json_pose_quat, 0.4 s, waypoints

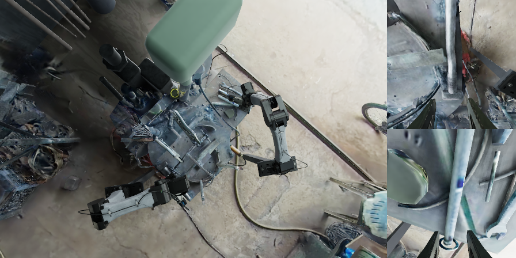R 385 -345 589, -4 8 -100, 87 -48 -7, 37. L 32 145 965, -5 -3 -100, -51 86 -1, 41. Camera 212 0 2073, 5 0 -100, -16 -99 -1
{"right": {"position": [0.385, -0.345, 0.589], "rotation": [0.043, -0.861, -0.506, -0.003], "gripper": 0.037}, "left": {"position": [0.032, 0.145, 0.965], "rotation": [0.026, 0.265, -0.964, 0.011], "gripper": 0.041}}

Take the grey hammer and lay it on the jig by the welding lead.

{"right": {"position": [0.385, -0.345, 0.587], "rotation": [0.009, -0.889, -0.458, -0.015], "gripper": 0.038}, "left": {"gripper": 0.042}}
